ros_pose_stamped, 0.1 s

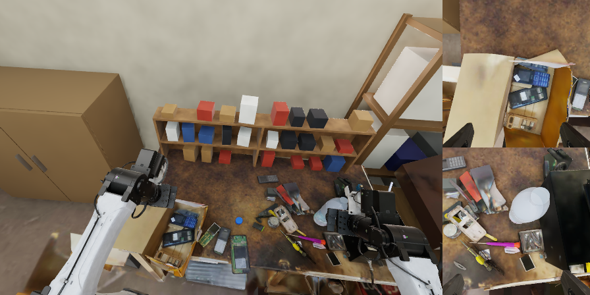R 273 -331 253, 58 -11 -81, -9 -99 7, 95. L 286 272 267, 40 0 -92, -1 -100 0, 84. Camera -59 60 881, 70 3 -72, 7 -100 3
right_pose: {position: {x: 0.2726, y: -0.3315, z: 0.2527}, orientation: {x: 0.951, y: -0.032, z: 0.305, w: 0.047}}
right_gripper: {position: 0.0946}
left_pose: {position: {x: 0.2861, y: 0.2715, z: 0.2666}, orientation: {x: -0.979, y: 0.005, z: -0.202, w: 0.001}}
left_gripper: {position: 0.0844}

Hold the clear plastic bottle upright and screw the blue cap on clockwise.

right_pose: {position: {x: 0.2872, y: -0.3339, z: 0.2496}, orientation: {x: 0.916, y: -0.090, z: 0.381, w: 0.089}}
left_pose: {position: {x: 0.3004, y: 0.2362, z: 0.2506}, orientation: {x: -0.979, y: -0.038, z: -0.199, w: 0.010}}
left_gripper: {position: 0.0810}
